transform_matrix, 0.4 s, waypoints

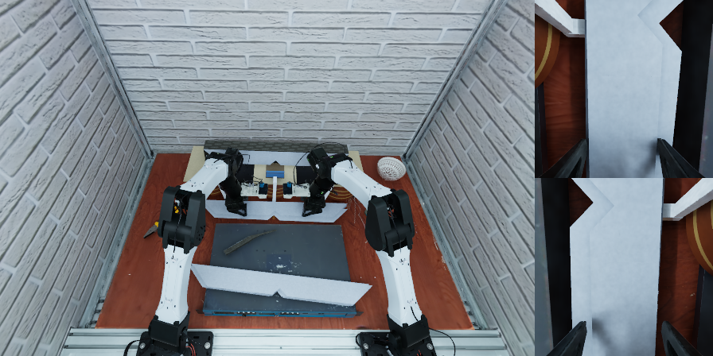R 428 -79 59, -2 33 -94, 100 -1 -2, 67. L 432 138 51, -4 -32 -95, -100 1 3, 66. Camera -118 64 890, 63 -1 -78, 0 -100 1
right matrix: 0.014 1.000 -0.020 0.428 0.944 -0.007 0.330 -0.079 0.330 -0.024 -0.944 0.059; gripper: 0.067
left matrix: 0.003 -0.999 -0.036 0.432 -0.947 0.009 -0.320 0.138 0.320 0.035 -0.947 0.051; gripper: 0.066

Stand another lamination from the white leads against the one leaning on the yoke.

right matrix: 0.006 1.000 -0.024 0.429 0.946 0.002 0.324 -0.079 0.324 -0.025 -0.946 0.052; gripper: 0.066
left matrix: 0.001 -1.000 -0.025 0.431 -0.945 0.007 -0.326 0.139 0.326 0.023 -0.945 0.051
